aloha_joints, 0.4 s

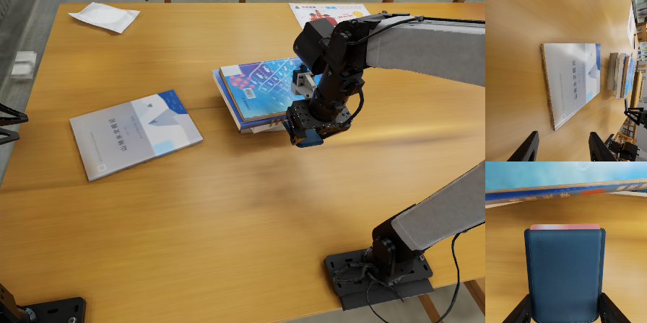R joints 18 86 62 -60 2 13, 263 -231 97, 11 0 -99, 9 -100 1, 64. L joints 28 100 65 -53 52 10, 336 336 111, 39 -69 -62, 10 -63 77, 49. Camera -101 24 552, 56 -18 -81, -18 -98 9
[0.483, 1.747, 1.135, -0.918, 0.914, 0.168, 0.52, 0.309, 1.501, 1.078, -1.048, 0.032, 0.219, 0.68]

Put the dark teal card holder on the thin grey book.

[0.483, 1.747, 1.135, -0.918, 0.914, 0.168, 0.53, 0.470, 1.435, 1.191, -1.246, 0.043, 0.390, 0.25]
